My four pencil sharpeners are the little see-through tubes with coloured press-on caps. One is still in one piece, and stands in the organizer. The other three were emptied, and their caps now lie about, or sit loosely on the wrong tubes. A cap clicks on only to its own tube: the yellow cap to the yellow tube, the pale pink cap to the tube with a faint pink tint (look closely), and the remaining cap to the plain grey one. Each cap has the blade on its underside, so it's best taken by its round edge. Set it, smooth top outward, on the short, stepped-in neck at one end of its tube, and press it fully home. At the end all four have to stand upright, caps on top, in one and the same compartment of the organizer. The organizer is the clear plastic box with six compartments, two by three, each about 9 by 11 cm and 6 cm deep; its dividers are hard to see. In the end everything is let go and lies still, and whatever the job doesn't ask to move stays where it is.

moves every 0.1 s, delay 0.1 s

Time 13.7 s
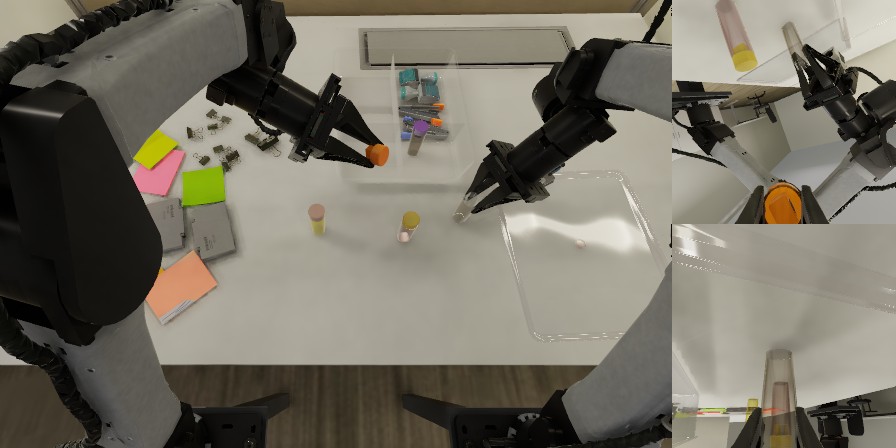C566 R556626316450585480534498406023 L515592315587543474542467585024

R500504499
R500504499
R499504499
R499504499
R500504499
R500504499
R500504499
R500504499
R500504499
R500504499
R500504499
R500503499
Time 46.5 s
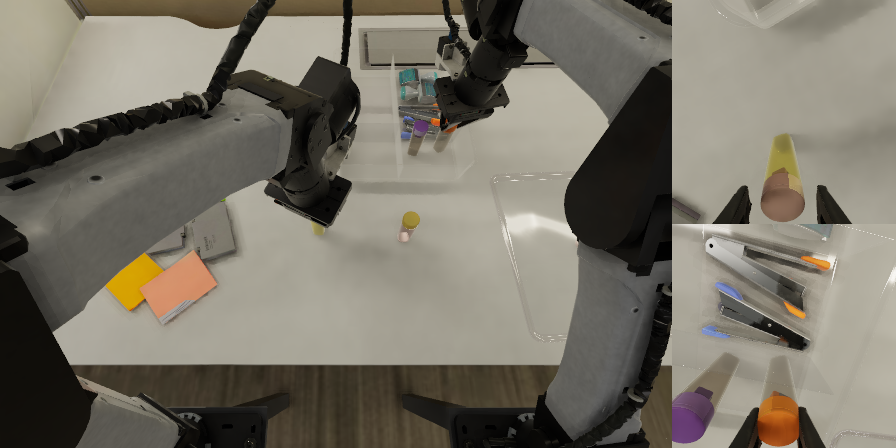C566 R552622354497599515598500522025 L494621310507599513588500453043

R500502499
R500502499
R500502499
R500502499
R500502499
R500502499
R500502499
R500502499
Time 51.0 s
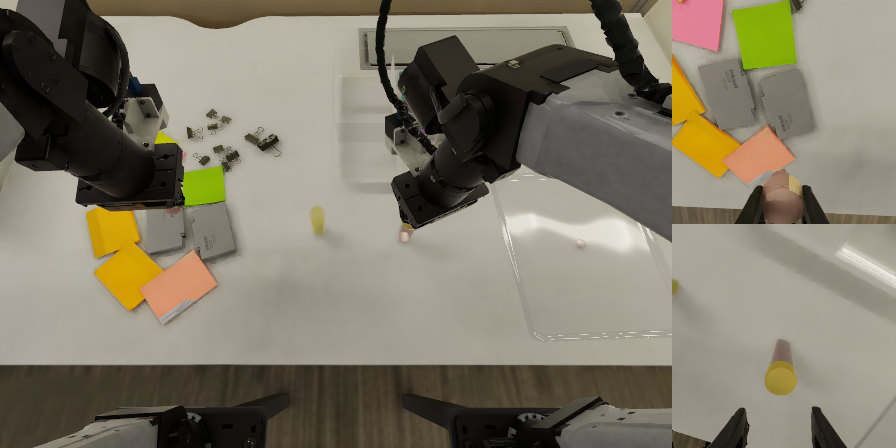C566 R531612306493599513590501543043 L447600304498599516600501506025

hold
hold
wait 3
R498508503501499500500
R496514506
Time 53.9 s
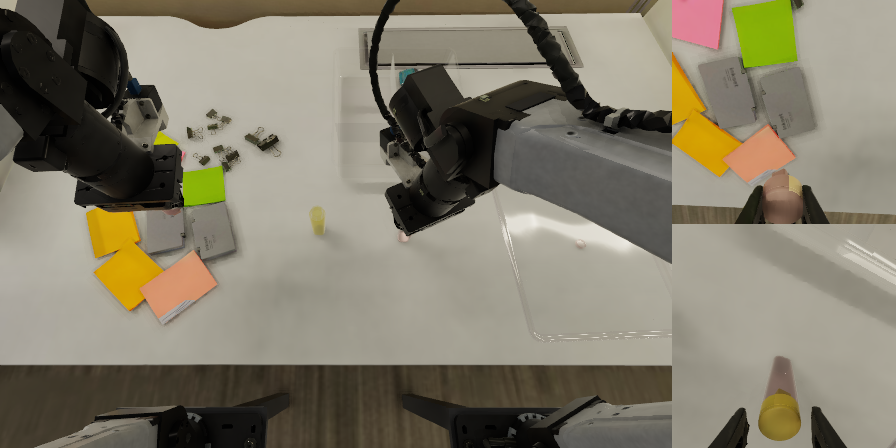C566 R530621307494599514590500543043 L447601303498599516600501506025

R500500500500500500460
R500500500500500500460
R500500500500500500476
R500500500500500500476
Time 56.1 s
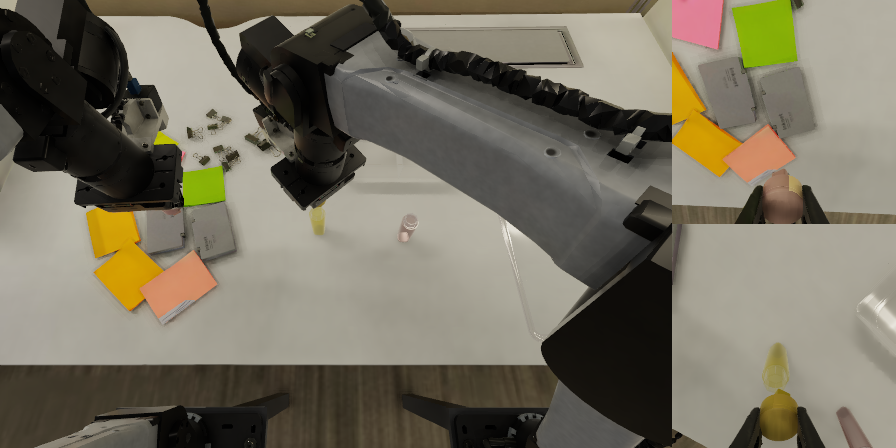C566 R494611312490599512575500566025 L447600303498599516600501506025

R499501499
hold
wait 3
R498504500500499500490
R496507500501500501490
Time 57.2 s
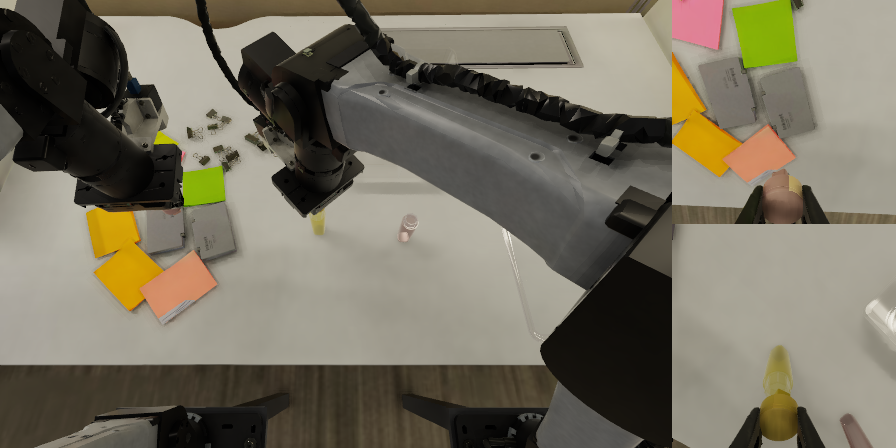C566 R493614311490599511574500567025 L447600303498599516600501506025

R497514501
R498515500
R501518497499500499490
R503521495497500497490
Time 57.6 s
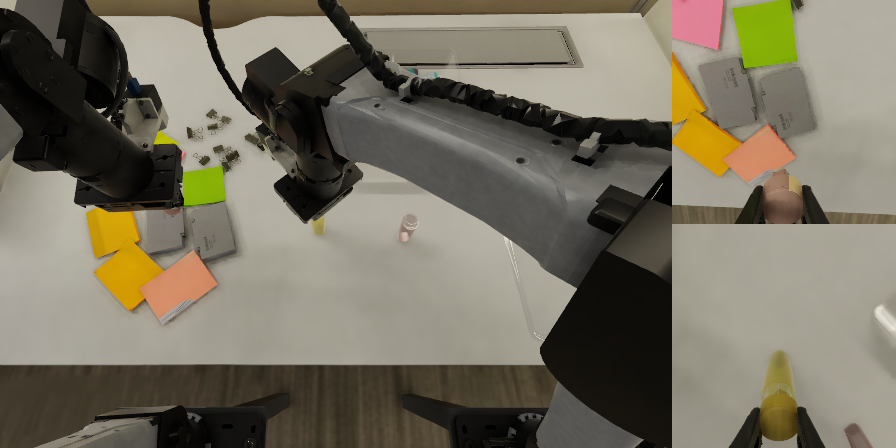C566 R494619310490599511574500567025 L447600303498599516600501506025

R506526492495501495490
R510534487492501493490
R515544482489501491490
R519555478486500488490
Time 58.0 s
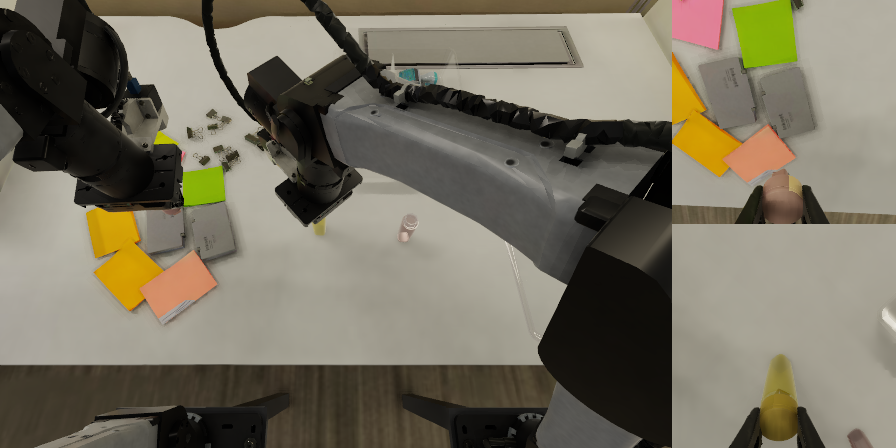C566 R493621311490599511574500567025 L447600303498599516600501506025

R500500500500500500490
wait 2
R501502498
R503496497498500499490
R504490495498501498490
R504483496
R502477498
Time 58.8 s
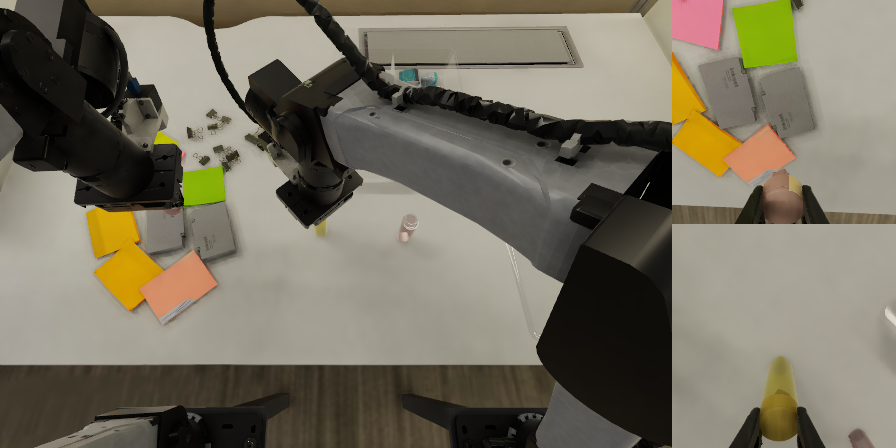C566 R494620310492599509574500567025 L447600303498599516600501506025

R499475500
R498476501
R499481501501500501490
R499485501
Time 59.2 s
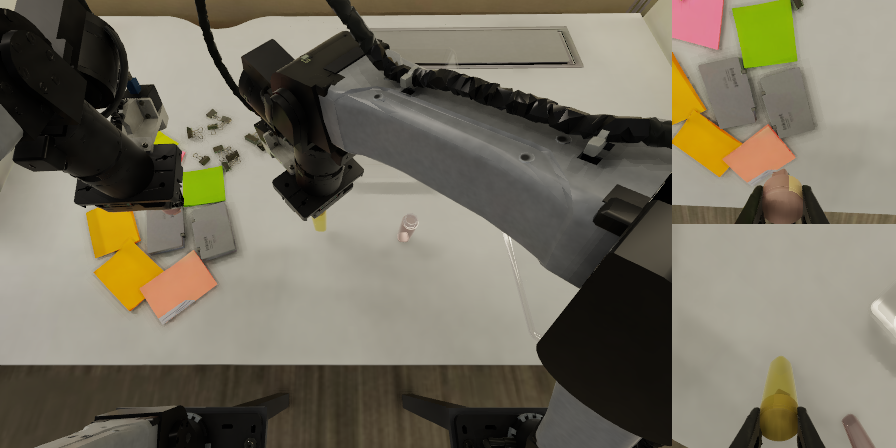C566 R494614310491599510574500567025 L447600303498599516600501506025

R499489501
R498491502
R498493502
R498495502
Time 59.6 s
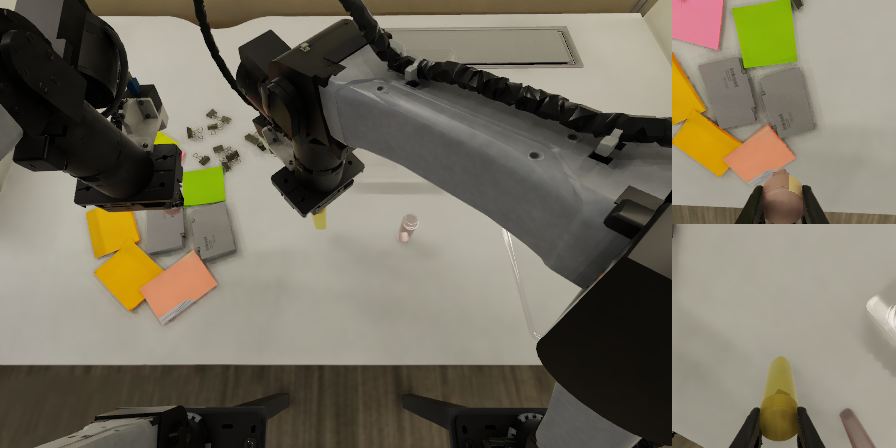C566 R494613310492599510574500567025 L447600303498599516600501506025

R498495502
R498495502
R498495502
R498495502
R498495502
R498495502
R498495502
R498495502
R498496502
R499498501
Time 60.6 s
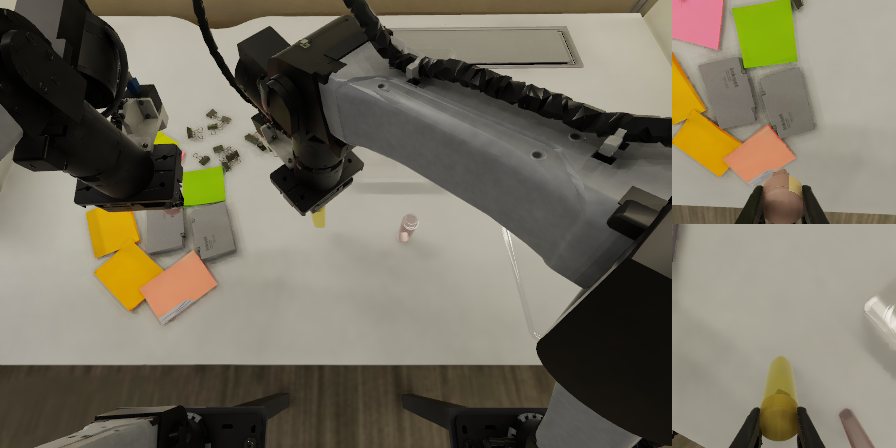C566 R493612311491599510574500567025 L447600303498599516600501506025

hold
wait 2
R505491495498501499490
R510483491496501496490
R513465495496502497490
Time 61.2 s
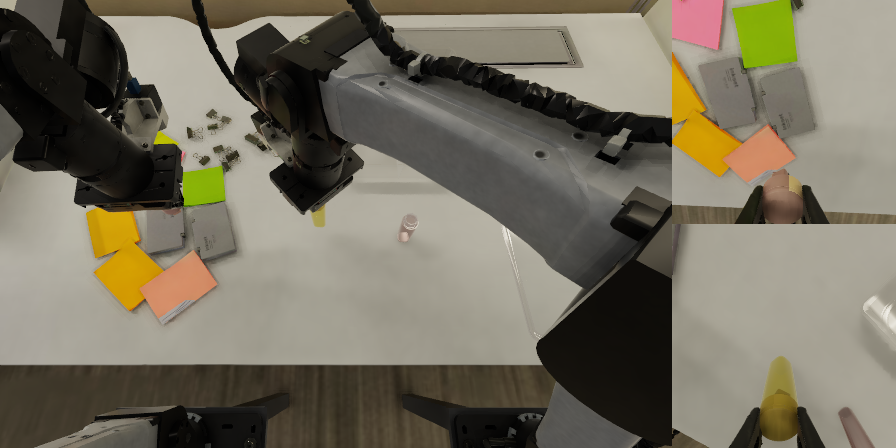C566 R494610310492599509574500567025 L447600303498599516600501506025

R515453500497504497490
R527457515498509499490
R540468527499513499490
R554488535498518498490
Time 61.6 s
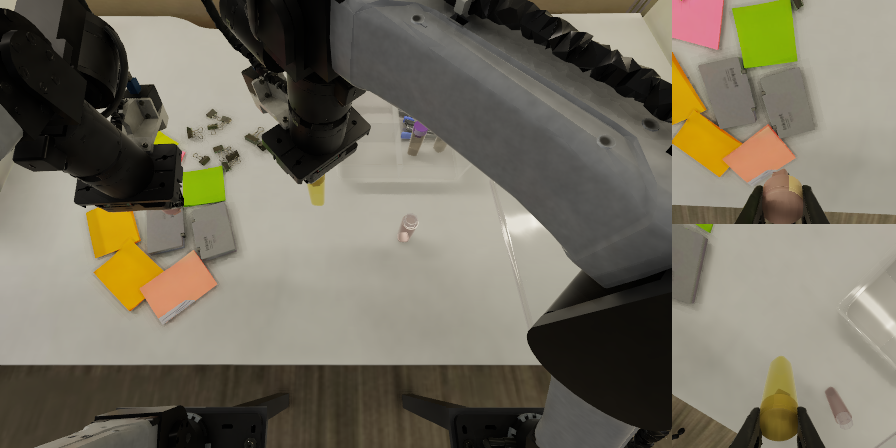C566 R497593316490599513578500563025 L447600303498599516600501506025

R558502539498519498490
R557509536497519498490
R556509536497519499490
R554507536498518499490
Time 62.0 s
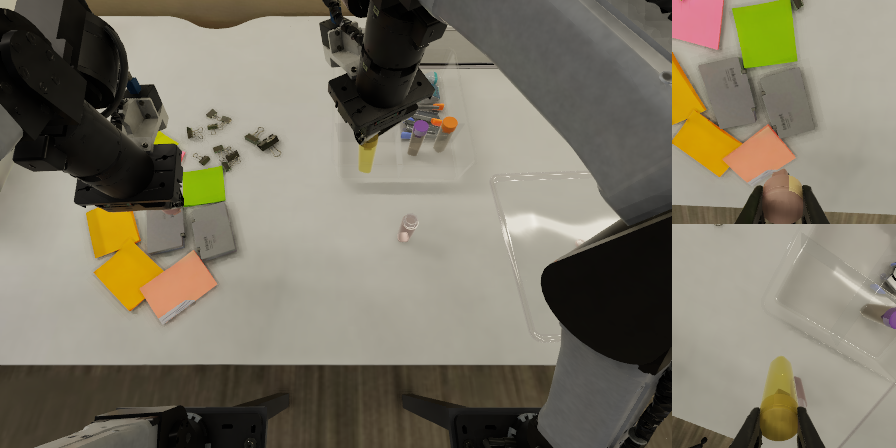C566 R516594328494599512589500545025 L447600303498599516600501506025

R553505535499518499490
R545505530499516499490
R537505524499513499490
R527504516499510499490
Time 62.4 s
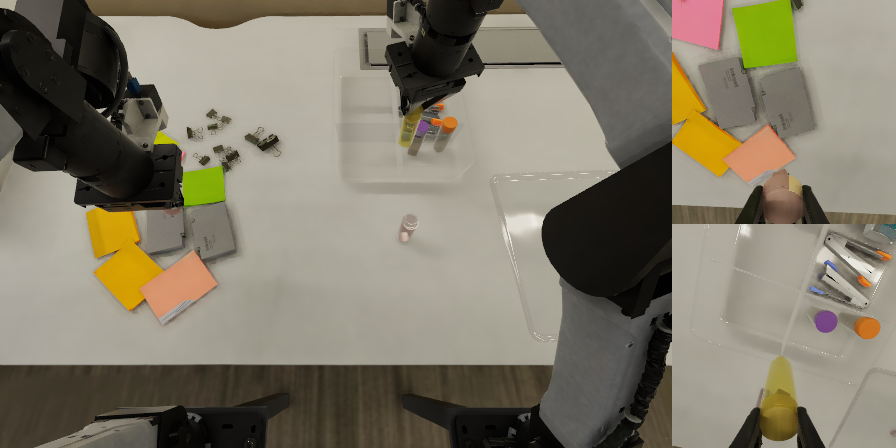C566 R532595341496599514596500529025 L447600303498599516600501506025

R521503511499507499490
R514502507499505499490
R511502506500504499490
R507502503500503500490
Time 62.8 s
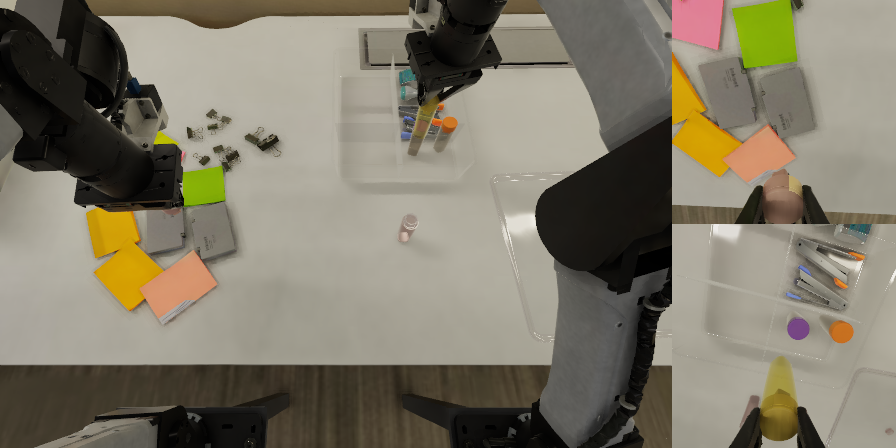C566 R535596343497599514597500525025 L447600303498599516600501506025

R506502502
R505502502
R504502502
R504502502
R504502502
R504502502
R504502502
R504502502
R504502502
R504502502
R504502501
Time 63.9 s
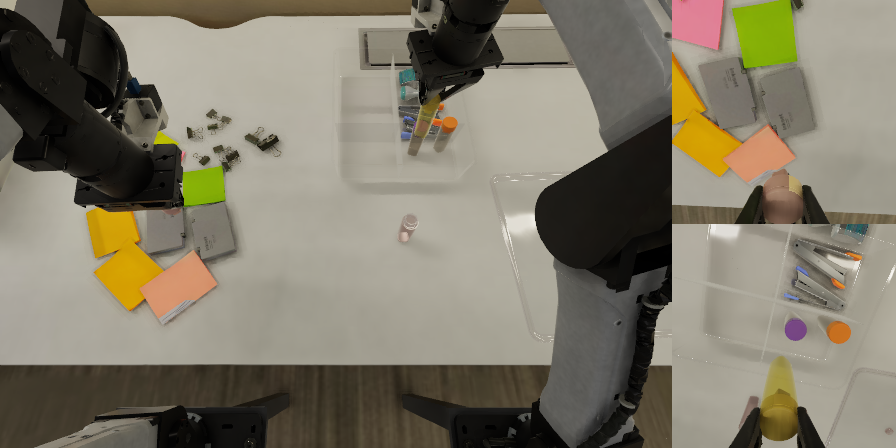C566 R536596344497599514597500524025 L447600303498599516600501506025

R503502501
R501502501
hold
hold
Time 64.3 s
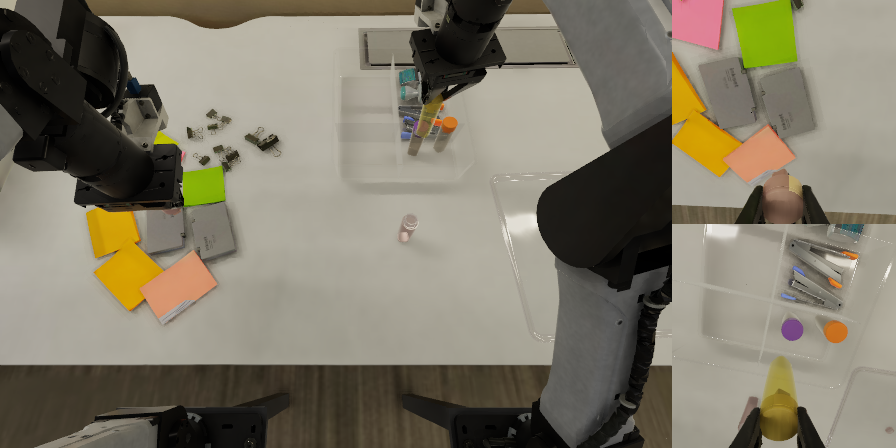C566 R537596344497599514597500522025 L447600303498599516600501506025

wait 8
R500508505502500500490
R499515511505500501490
R499522511505500501490
R499515511508500502490
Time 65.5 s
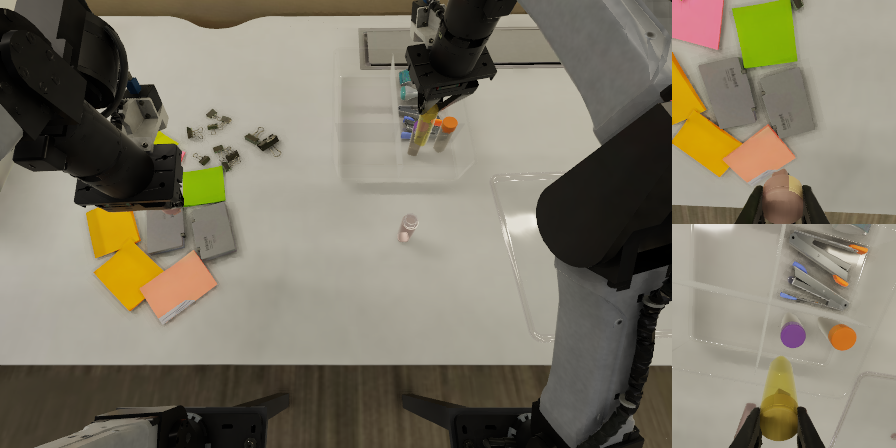C566 R537606344499600509597499522025 L447600303498599516600501506025

R499507511510500502490
R499503510511500503490
R499491510511500503490
R500492508510500502490
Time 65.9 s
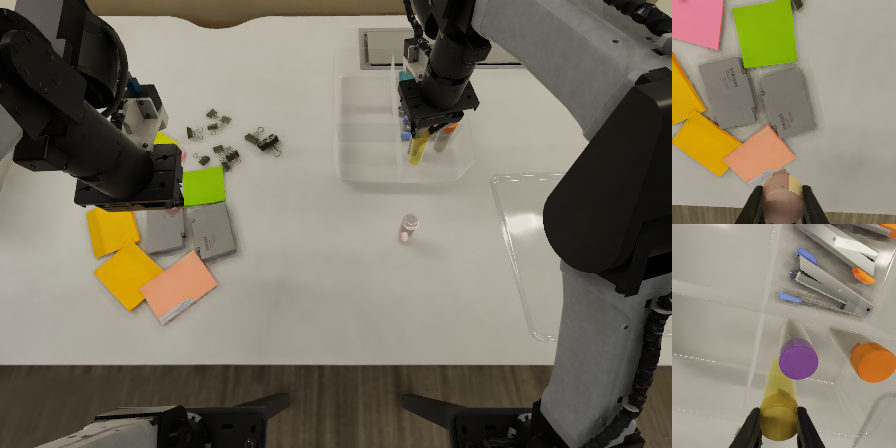C566 R537617344499600509597499522025 L447600303498599516600501506025

R500492507509500502490
R501494504507500502490
R500491504506500502490
R501491504506500501490
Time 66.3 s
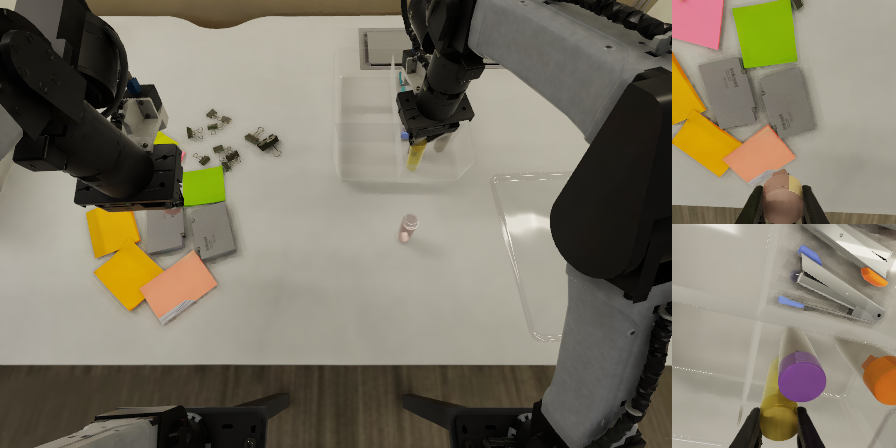C566 R537620344498599512597499522025 L447600303498599516600501506025

R501494502505500501490
R501496501504500501490
R501499501
R501501500501500500490
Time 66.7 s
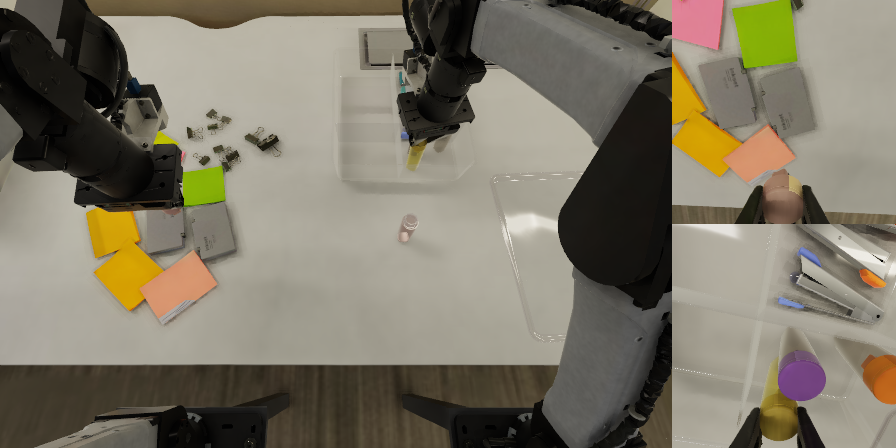C566 R537620344498599513597499522025 L447600303498599516600501506025

R502503499
R502503499
R502502499
R502502499
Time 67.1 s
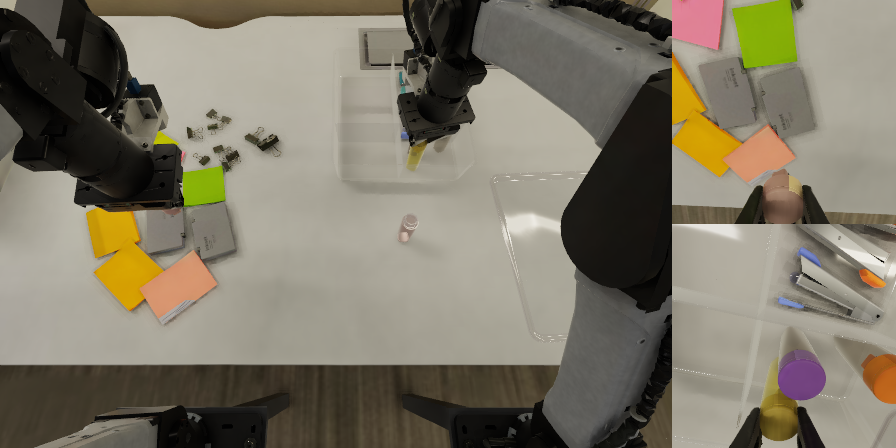C566 R537620344498599514597499522025 L447600303498599516600501506025

R502502499
R502502499
R502502499
R502502499
R502502499
R502502499
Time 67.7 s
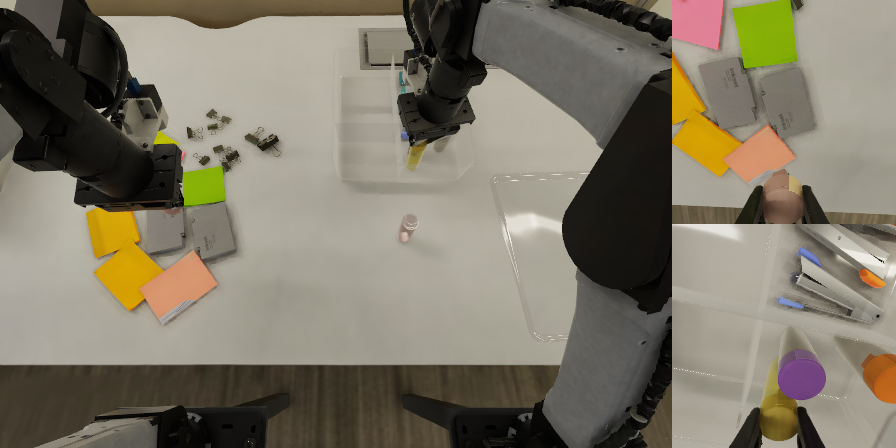C566 R537620344497599514597499522025 L447600303498599516600501506025

R502502499
R502502499
R502502499
R502502499
R502502499
R502502499
R502502499499500500520
R502502499499500500520
R502502499499500500518
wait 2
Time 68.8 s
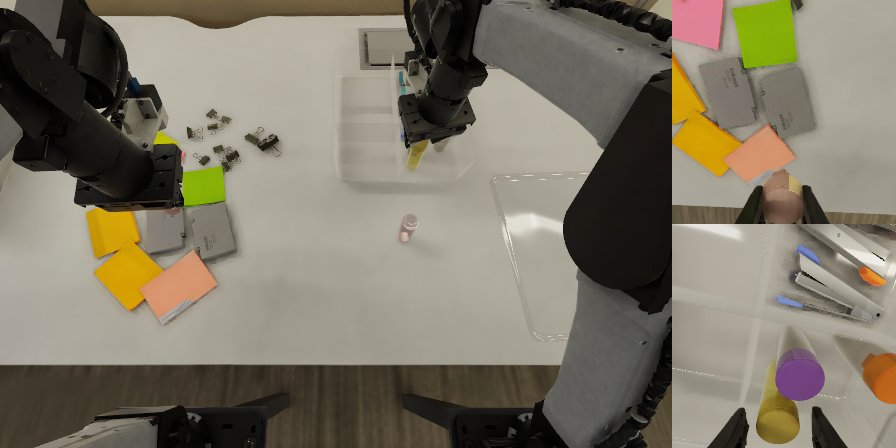C566 R538621344498599514598499522043 L447600303498599516600501506025

hold
R501493495498499500500
R502486491496499499500
R502471492497500499500 L511501502500502500490
R502458495 L521502504500505500490
R511452494501503500500 L541503505501510500490
R520452490501506500500 L556504506501515500490
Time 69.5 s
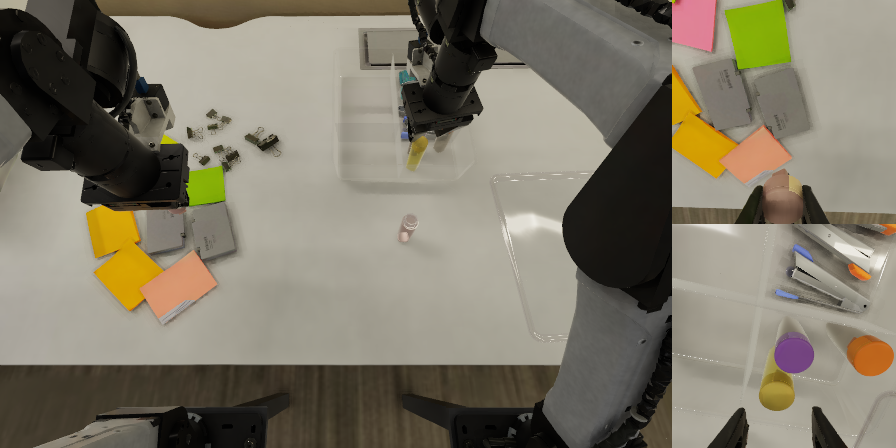C566 R538612344498599514598499522043 L452600304500599516600500501025

R537465482502510500500 L566505505500518500490
R548467479506514501500 L568508505499518500490
R555470472507515501500 L569509506499519501490
R557472471508515500500 L569509505499519501490
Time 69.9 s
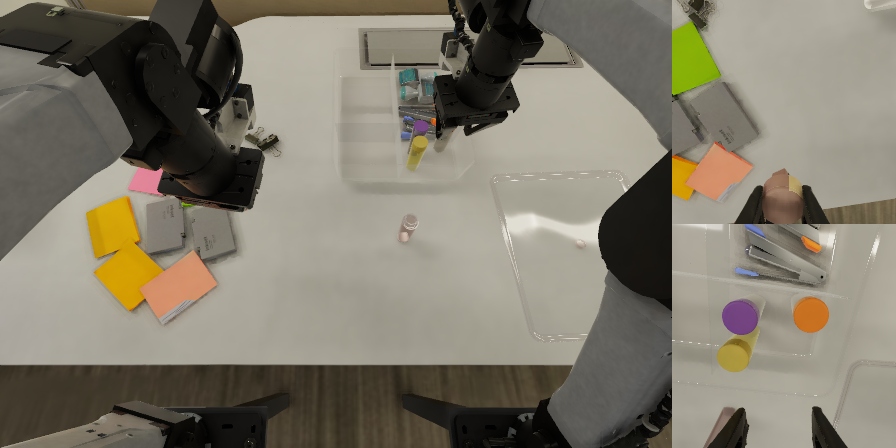C566 R553608336500600509600499509043 L475601305505599516597499476025

R555478472507515500500 L569509503499520501490
R554483471506514500500 L568509501499520502490
R552485472505514500500 L567510500498521502490
R551484472505513499500 L567511500498521502490
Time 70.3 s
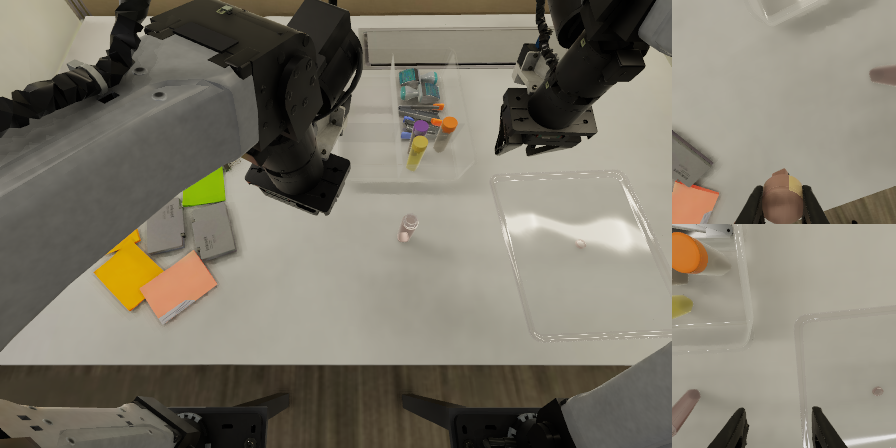C566 R572606326502599510599499490043 L499603305508599514589499454025

R541483477506510499500 L566511500498521502490
R533484480505508499500 L566512498497522503490
R522485486505505499500 L558512499498520502490
R515487490504503499500 L551512499499517502490
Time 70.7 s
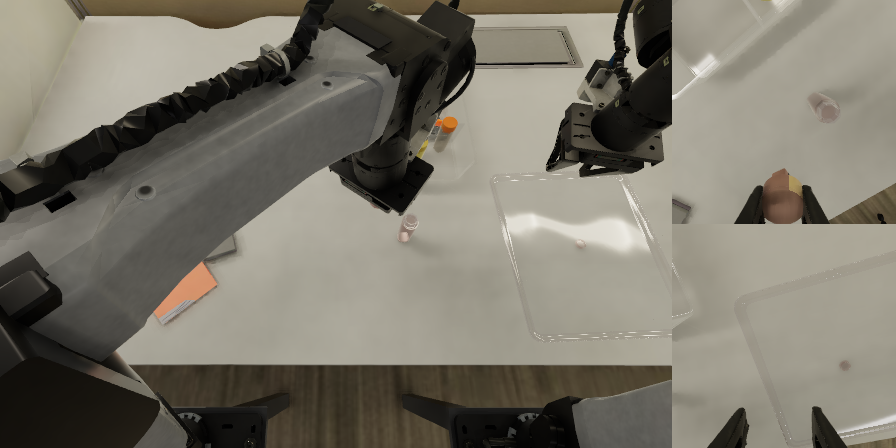C566 R586605318504599510597499476043 L522604308512598514576500435025

R508487493504501499500 L531517498498511502490
R505487495504500499500 L520522497498508503490
R503486497505500499500 L507523496497504503490
R500486499505499499500 L504521497498503503490
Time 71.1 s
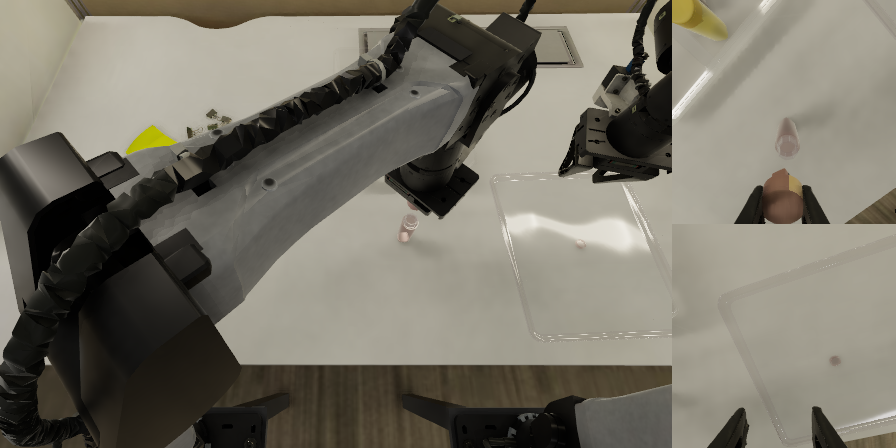C566 R589606317504599510597499474043 L530607308513598513570500429025

R499486500505499499500 L500516498498502502490
R498486500505499499500 L498514497497501503490
R498486499504499499500 L498512496497501503490
R498486499504499499500 L499512495497502503490
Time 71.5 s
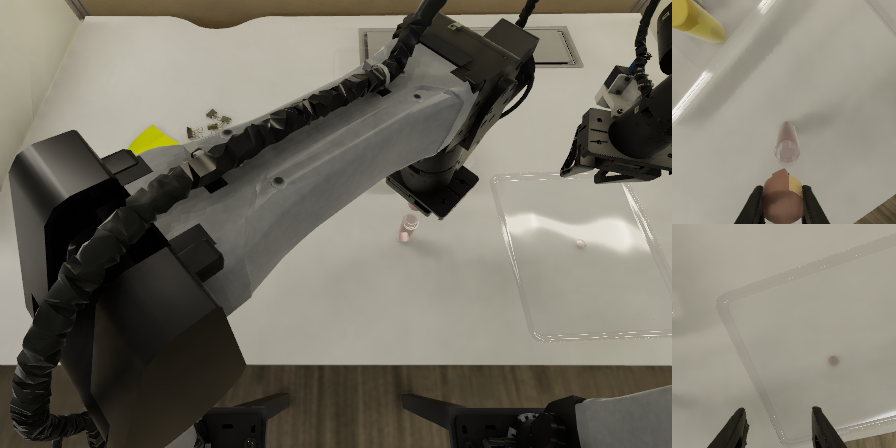C566 R589606317504599510597499474043 L531608308513598513570500429025

R498486499504499499500 L499512495497502503490
R498486499504499499500 L499512495497502503490
R498486499504499499500 L499512495497502503490
R499487499504499499500 L499512495497502503490
R499491500503499499500 L499511496497501503490
R499497500 L498510496498501502490
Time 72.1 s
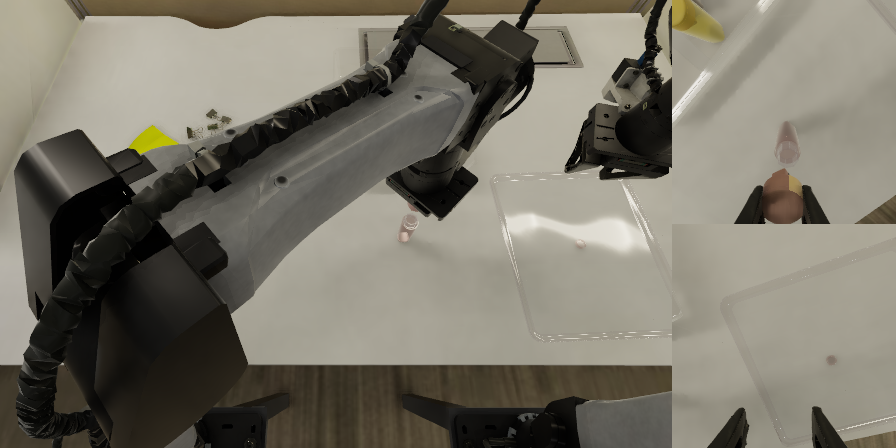C566 R589602317505599514597499474043 L531609308512598512570500428025

L498506497
L499503498
hold
hold
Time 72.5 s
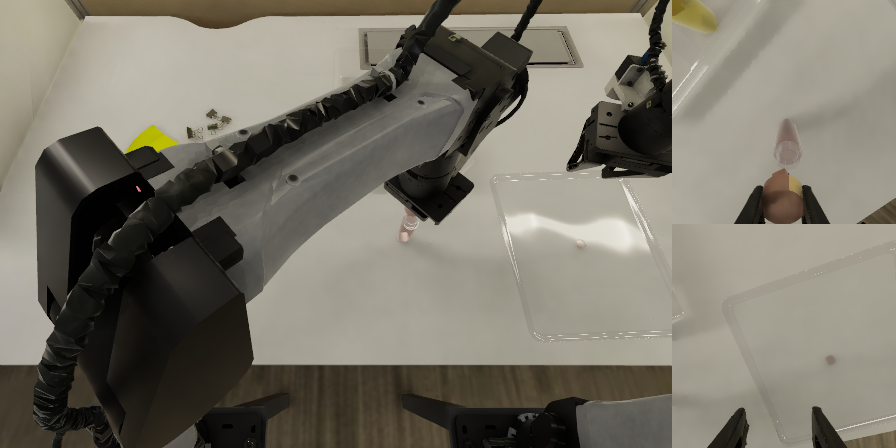C566 R589602317505599514597499475043 L530611307511599511570500428025

L502501500
L504503501
L505506501
L506508501
L507511501501500499490
L506513500
L505515500
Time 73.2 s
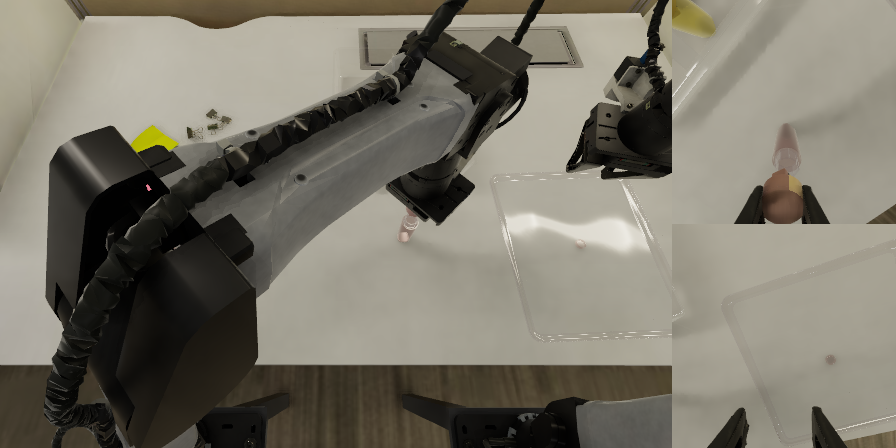C566 R589602317505599514597499475043 L531613308511599511569500428025

L504516501
L503516501
L503517500
L499520498498499501490
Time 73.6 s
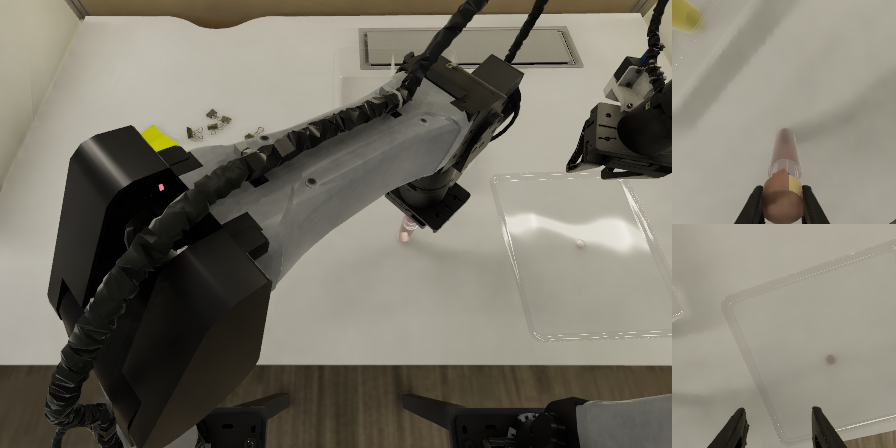C566 R589602317505599514597499475043 L531618307511599511569500428025

L497522495497499503490
L494528492495499505490
L490533489493499507490
L485545484490499510490
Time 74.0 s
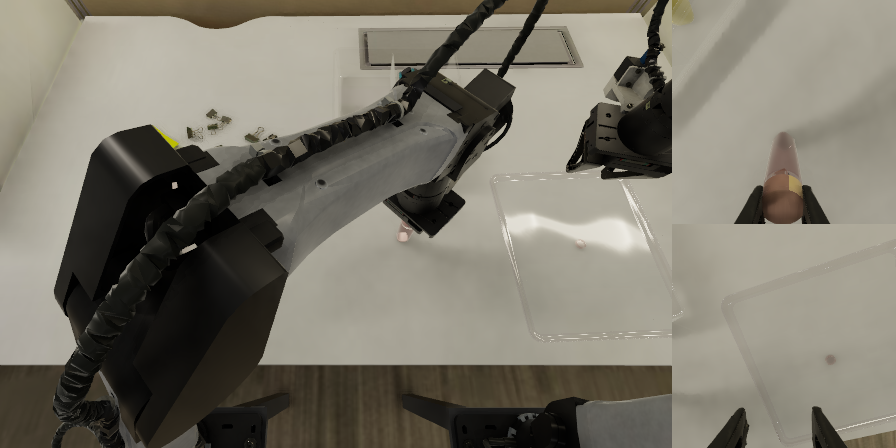C566 R589602317505599514597499475043 L531621307510599510569500428025

L480556480488499513490
L500500500500500500490
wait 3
L499502499499500501519
L499501500499500501519
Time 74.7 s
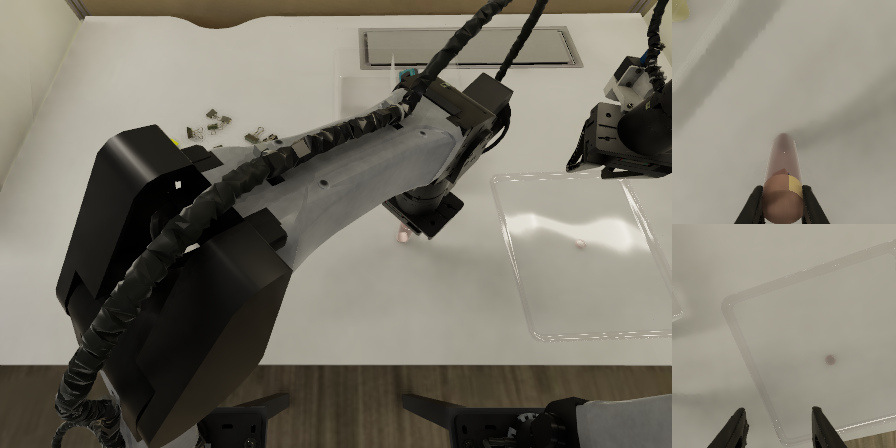C566 R589602317505599514597499475043 L531621307510599510569500428026

L499501499499500501517
hold
hold
hold
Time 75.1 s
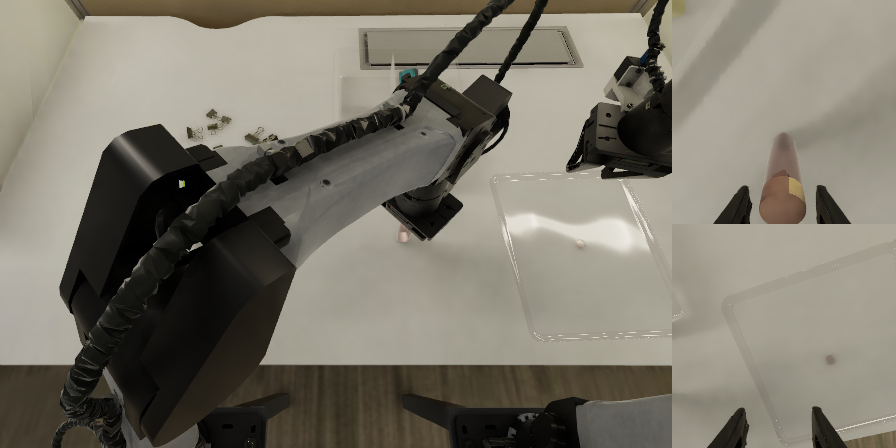C566 R589602317505599514597499475043 L530622306509599509569500428042

L497490498
L495482495498500502500
L494469495498499502500
L494459496498499502500
L489451497500497501500
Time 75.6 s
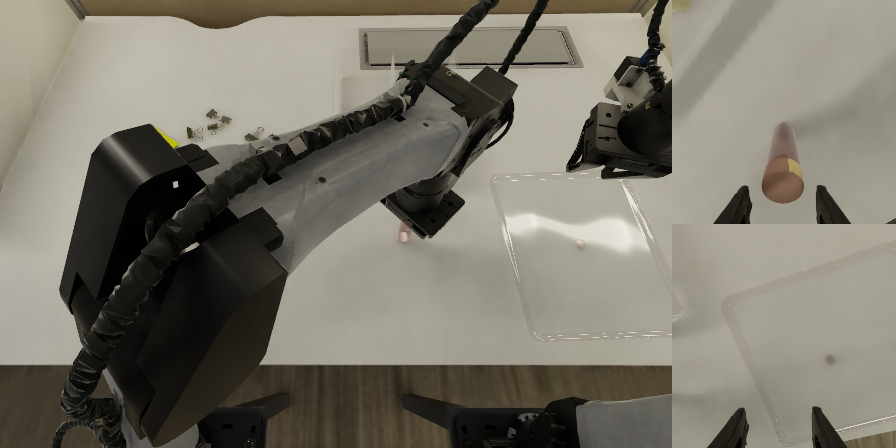C566 R589602317505599514597499475043 L530616306508599508569500428042

L484446497500495500500
R489500499500496500500 L468455497502491498500
R478500498501492500500 L453462499505486496500
R458500494501485500500 L437473496505483496500
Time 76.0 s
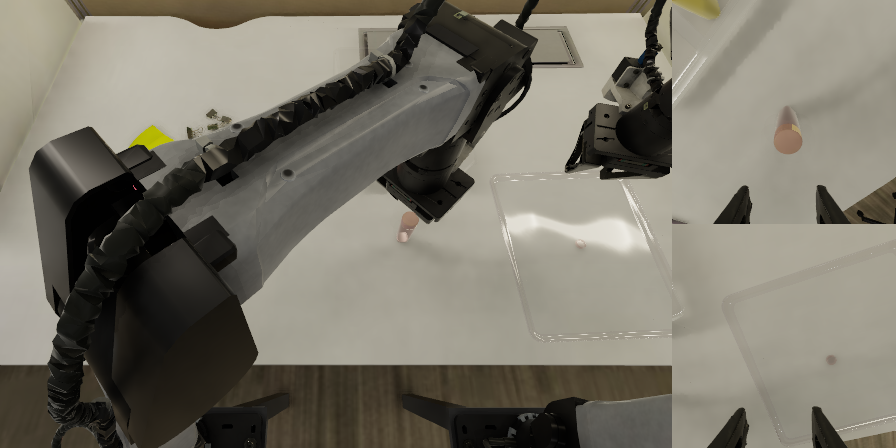C566 R586603316505599513597498478043 L523605305507599508572500431042

R446498492502481500500 L434482494504482497500
R437497490502478501500 L436489494504483497500
R434498489502478501500 L438492494504483498500
R433502489501477501500 L439493493504484498500
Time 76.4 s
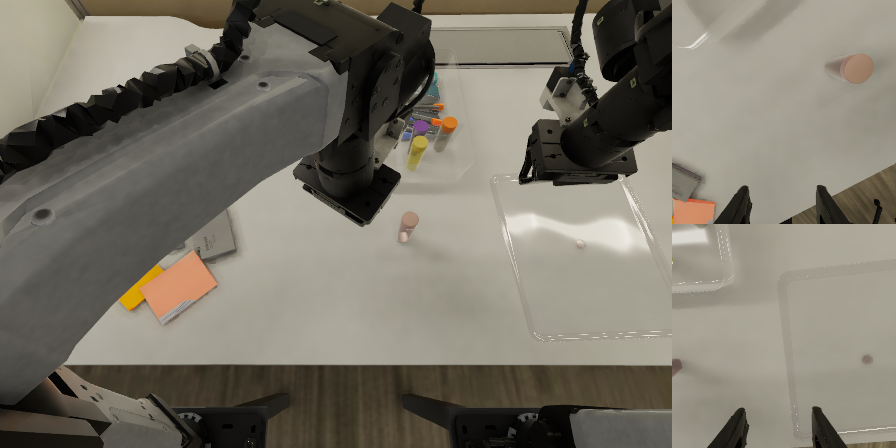C566 R566603313501599514600498501043 L501603301506599509584500445042

R432504489500477501500 L441492493504484498500
R432503491500478501500 L450493494504486498500
R432502492501478502500 L458493495503489498500
R442506493501482502500 L471495497503493499500
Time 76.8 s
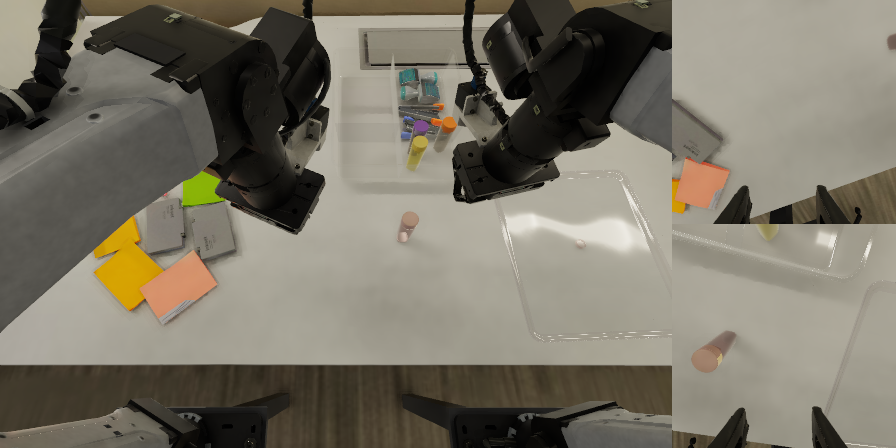C566 R543604308497599514595498531043 L482601299505599511592500460042

R452512496501485502500 L479496497503495499500
R471518500500492501500 L487496497503497499500
R484523501498496501500 L490495498503498499500
R494521500 L494495500503499499500
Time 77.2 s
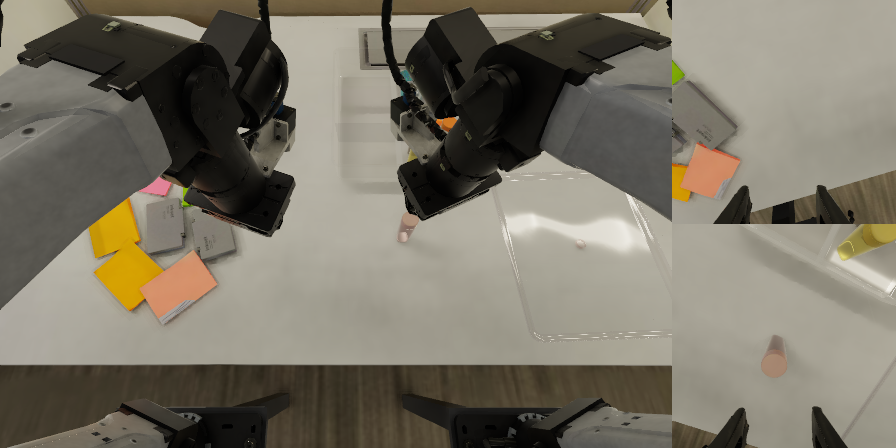C566 R531607306495599515590498544043 L477601298504599512594500465042

R497517500497501500500 L497495501503499499500
R498510501 L499496500
R499506501 L499496500
R499505501 L499496500
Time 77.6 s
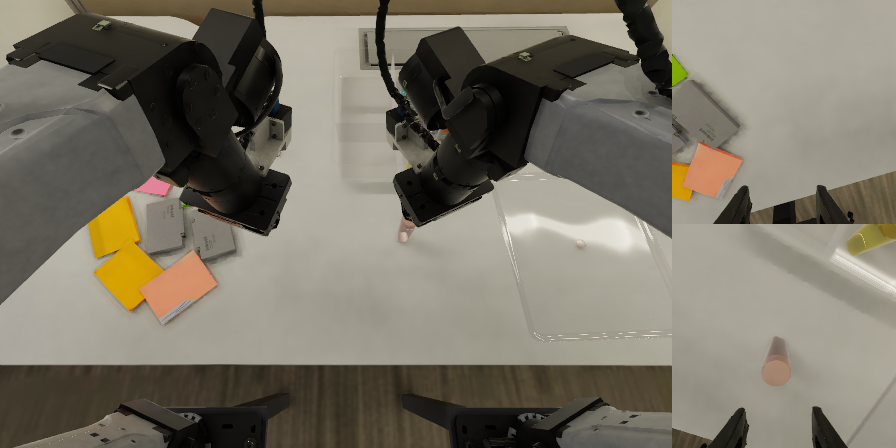C566 R531610306495599515590498544043 L477601298504599512594500465042

R499505500 L499496500
R499505500 L499496500
R499505500 L499496500
R499505500 L499497501
R499505500 L499499501
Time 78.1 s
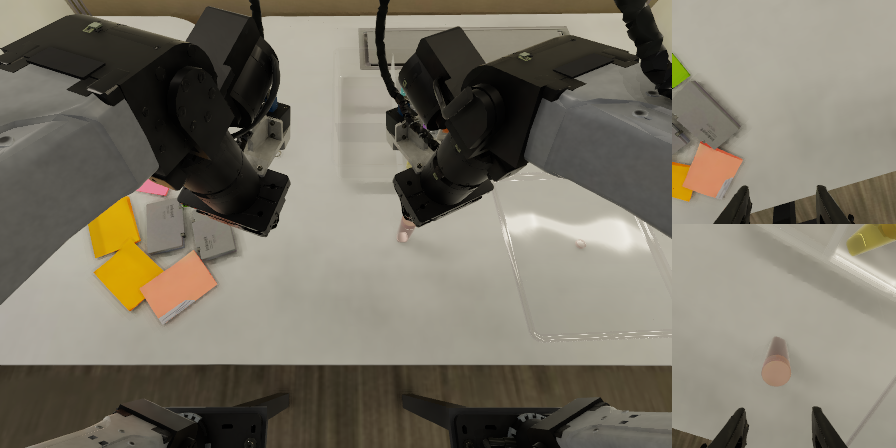C566 R531610306495599515590498544043 L477600298505599514594500465042

R499505500
R499504501
hold
hold
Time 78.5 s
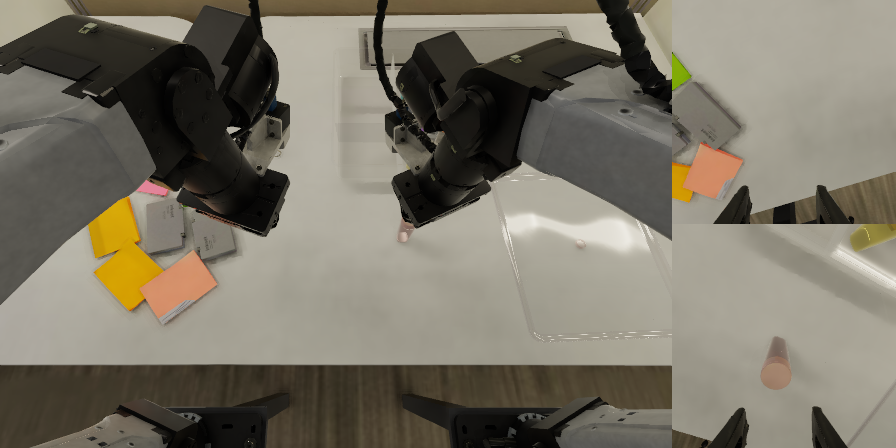C566 R531611306496599513590498543043 L477600298505599514594500465042

R499498501
R499498501
R499498501
R499498501
R499498501
R499498501
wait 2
R497506504502500501500
R495513507503500501500
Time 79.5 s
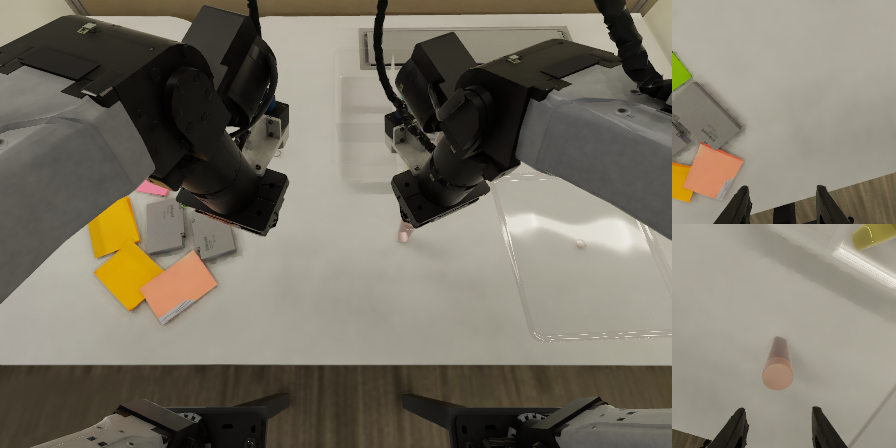C566 R531611306495599513590499543043 L476600298505599514594500465043

R495514507503500501500
R497520503
R499520500
R499519499
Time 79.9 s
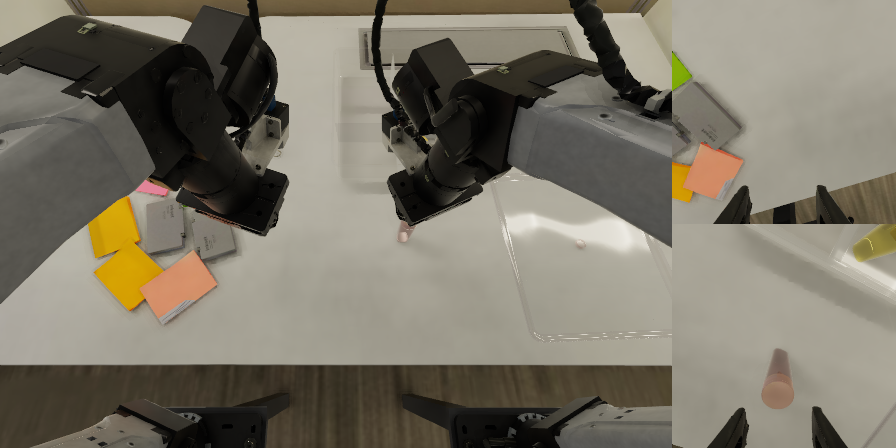C566 R530615308494599515591499542043 L476600298505599514594500465043

R499515499
R499513499499499499500
R500513498
R500514497
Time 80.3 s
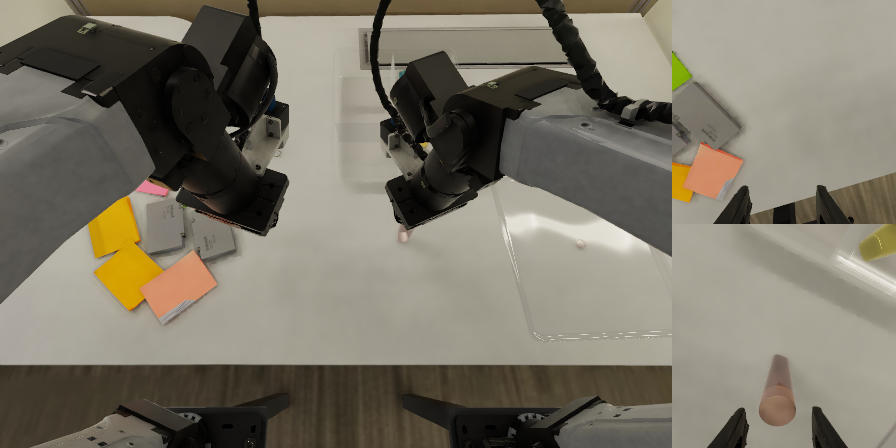C566 R530618308494599515591499542043 L476600298505599514594500465043

R501514495
R501513495498499499500
R501510495
R501507496
